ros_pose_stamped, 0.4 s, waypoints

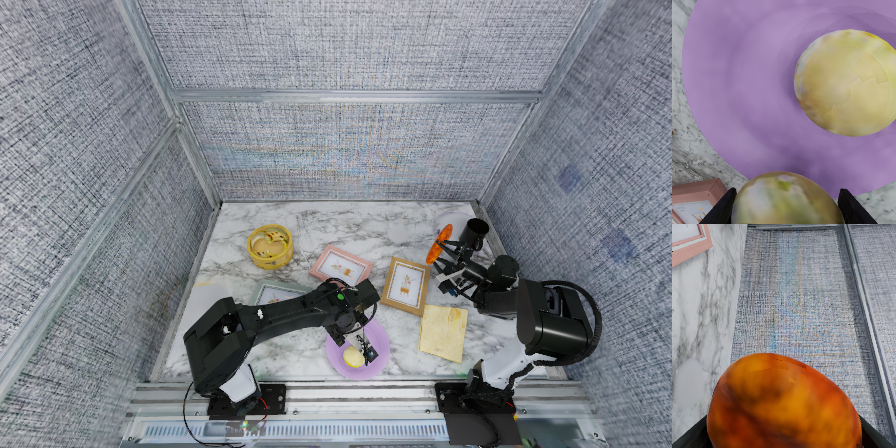R 364 -247 178, 64 77 0, 3 -3 100, 80. L 162 28 83, 12 -18 -98, -59 78 -22, 58. Camera -125 71 886, 65 -1 -76, -1 -100 0
right_pose: {position: {x: 0.3643, y: -0.2468, z: 0.1780}, orientation: {x: 0.254, y: 0.660, z: 0.669, w: 0.226}}
right_gripper: {position: 0.0801}
left_pose: {position: {x: 0.1618, y: 0.0277, z: 0.0830}, orientation: {x: -0.318, y: 0.942, z: -0.106, w: 0.026}}
left_gripper: {position: 0.0580}

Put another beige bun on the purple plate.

right_pose: {position: {x: 0.3643, y: -0.2466, z: 0.1781}, orientation: {x: 0.254, y: 0.660, z: 0.670, w: 0.226}}
right_gripper: {position: 0.0776}
left_pose: {position: {x: 0.1598, y: 0.0270, z: 0.0864}, orientation: {x: -0.315, y: 0.942, z: -0.112, w: 0.023}}
left_gripper: {position: 0.0518}
